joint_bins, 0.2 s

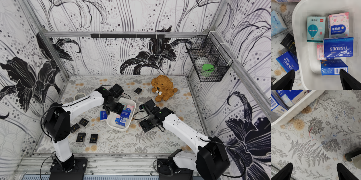R joints 34 70 49 -50 0 0, 215 -159 119, 28 19 -94, 56 -83 0, 80. L joints -40 107 87 -57 -3 -18, 315 57 115, 21 -8 -97, -37 -93 -1, 82. Camera -142 -84 888, 63 1 -77, 1 -100 0

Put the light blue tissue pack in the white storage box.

128 128 128 128 128 128 228 140 135 143 118 136 169 213
